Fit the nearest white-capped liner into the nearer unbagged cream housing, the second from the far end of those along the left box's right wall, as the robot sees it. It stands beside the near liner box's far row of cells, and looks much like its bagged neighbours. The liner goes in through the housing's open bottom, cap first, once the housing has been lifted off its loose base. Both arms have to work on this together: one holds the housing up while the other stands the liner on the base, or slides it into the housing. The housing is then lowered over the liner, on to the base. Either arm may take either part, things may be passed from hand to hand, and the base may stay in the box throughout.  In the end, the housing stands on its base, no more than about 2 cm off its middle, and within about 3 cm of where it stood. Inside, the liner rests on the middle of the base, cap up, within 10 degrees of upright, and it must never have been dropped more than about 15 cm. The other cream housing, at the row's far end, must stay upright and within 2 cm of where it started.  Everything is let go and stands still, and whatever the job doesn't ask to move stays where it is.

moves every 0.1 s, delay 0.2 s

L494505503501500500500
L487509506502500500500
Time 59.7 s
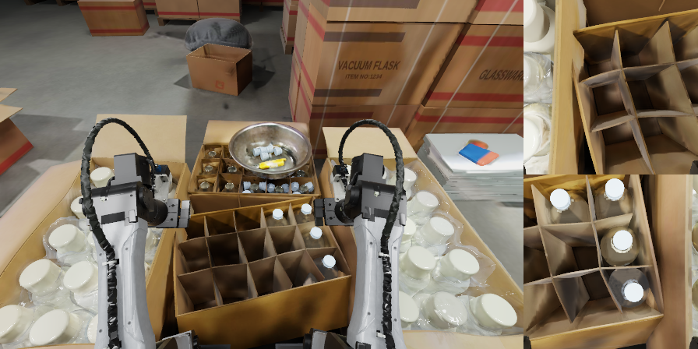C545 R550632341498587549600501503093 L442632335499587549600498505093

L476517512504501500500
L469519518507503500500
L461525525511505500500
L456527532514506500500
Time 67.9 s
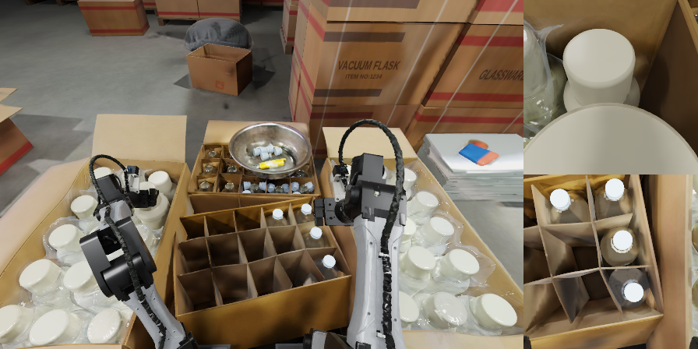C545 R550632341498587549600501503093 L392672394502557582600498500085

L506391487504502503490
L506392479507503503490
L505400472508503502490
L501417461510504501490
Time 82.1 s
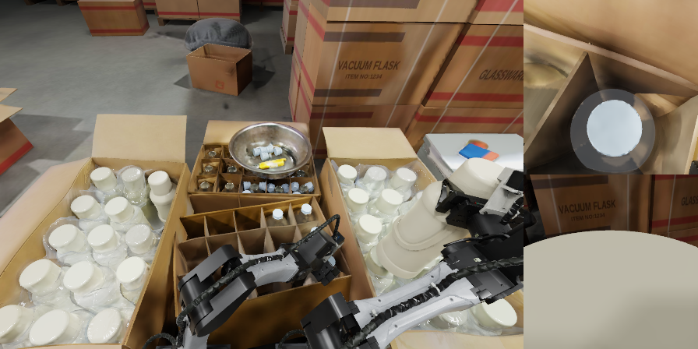C545 R614593335526503597596506474087 L556694335556575536556498417092

R501489495502501495490
R501489495502501495490 L503506502500500500466
R501489495502501495490 L507512503500500499466
R502489495502502495490 L515520506501500498482
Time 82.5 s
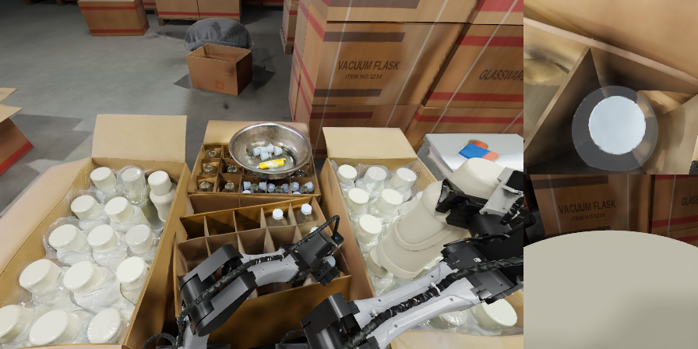C545 R614593335526503597596506474087 L556694336555575537557499418085

R502489496502502495490 L521523508502501496500
R502489496502502495490 L523517510503501496500
R501489496502501495490 L525507513503500495500
R501489496502501495490 L524496513504500494500
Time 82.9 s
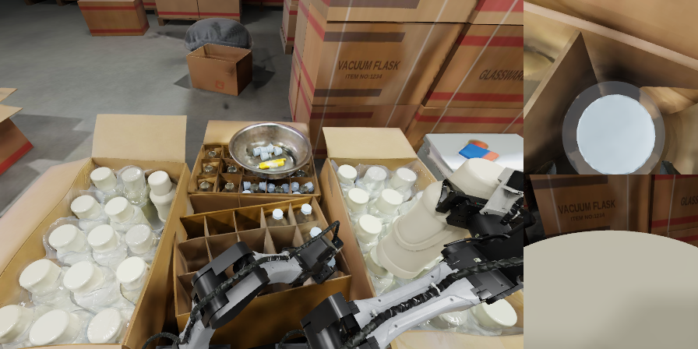C545 R614593335526503597596506474087 L557704336553577535557499418059

R501489496502501495490 L518496509502501495500
R502489496502502495490 L512495505502501496500
R502489496502502495490 L509494504501501497500
R502489496502502495490 L508494504
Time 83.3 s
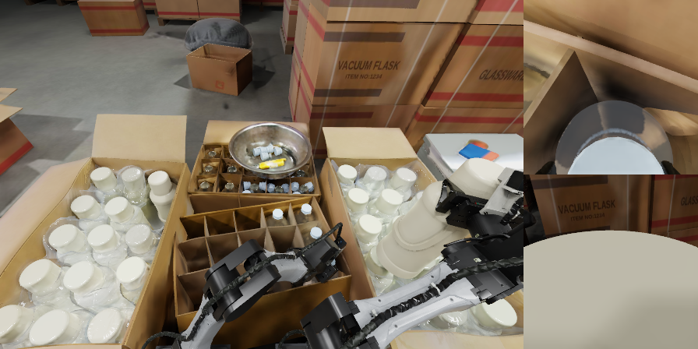C545 R614593335526503597596506474087 L562707339555575537557499418059

R501489496502501495490 L507494503
R501489496502501495490 L507494503
R501490496501501495490 L506495503
R501490496501501495490 L506495503
